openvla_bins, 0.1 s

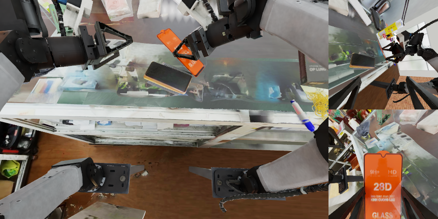R 54 -176 485, -73 9 68, 50 -60 62, 73. L -104 -147 402, 82 -26 51, 52 -2 -85, 93. Camera 556, 0 -30 -95

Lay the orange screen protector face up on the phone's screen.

127 128 136 133 138 119 170 128 128 128 129 128 128 255
